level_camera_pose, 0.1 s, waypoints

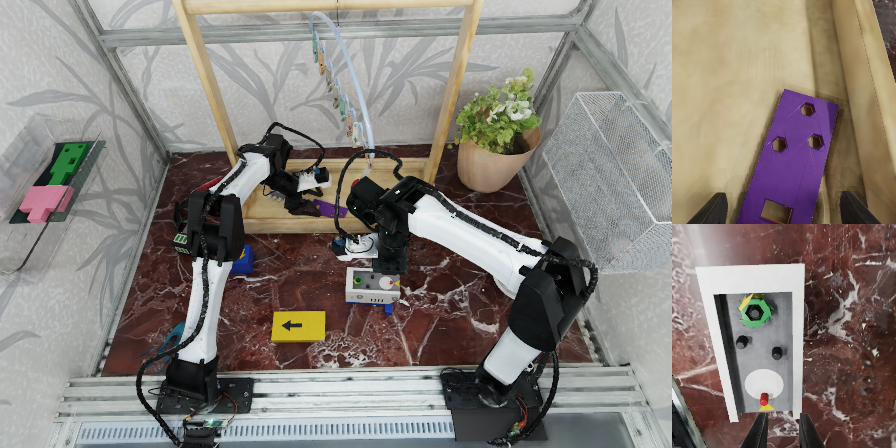R 88 712 372, -2 100 4, 10 -4 99, 17. L -76 822 631, 69 73 -3, -5 0 -100, 65. Camera 867, -2 83 56, 100 3 0
R522678343498600504510496599017 L481706408569573497495500400065

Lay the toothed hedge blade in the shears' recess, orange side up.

R513676341490599502509499600016 L482709409568573498497501400066
